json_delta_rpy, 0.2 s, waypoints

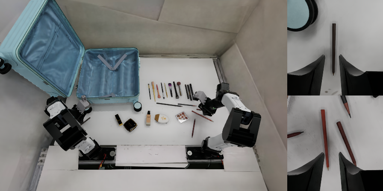R 246 -350 50, 22 31 -93, 85 -53 2, 29. L 197 435 49, 30 -31 -90, -72 -69 -1, 28. Camera -168 40 965, 51 0 -86, -1 -100 0

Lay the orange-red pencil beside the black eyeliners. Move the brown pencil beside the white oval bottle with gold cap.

{"right": {"position": {"x": -5.5, "y": 12.0, "z": -0.8}, "rotation": {"roll": 3.5, "pitch": 0.5, "yaw": 0.6}}, "left": {"position": {"x": -2.4, "y": -3.3, "z": 0.0}, "rotation": {"roll": -0.7, "pitch": 0.3, "yaw": 0.1}, "grip": 0.30}}
